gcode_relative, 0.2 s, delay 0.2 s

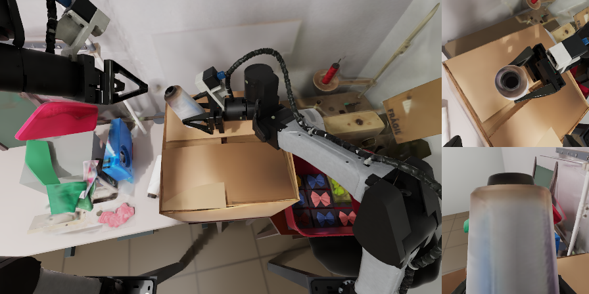R 417 111 445, 3 99 -13, 99 -4 -9, 61. L 376 200 575, 44 -61 -66, -45 -78 42, 78. Camera 112 31 850, 45 0 -89, 0 -100 0

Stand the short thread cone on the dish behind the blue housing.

T1 G91 G1 X0.0 Y0.0 Z0.0 A0.0 B0.0 C0.0 S19.9
T2 G91 G1 X8.3 Y-12.4 Z-15.2 A-0.4 B0.2 C0.0 S76.7
